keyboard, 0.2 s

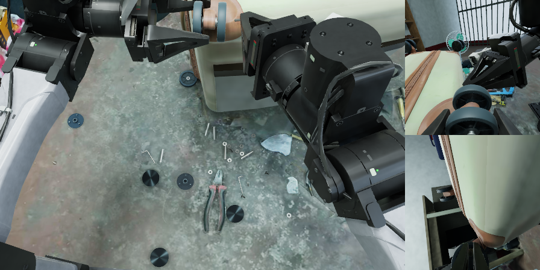R 62 392 300, -37 27 89, 2 96 -29, 8. L -3 389 302, 100 2 -5, -5 11 -99, 52. Camera 913, 0 94 34, 100 0 0

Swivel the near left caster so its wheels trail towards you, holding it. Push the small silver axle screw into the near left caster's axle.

R> x7 L> x7
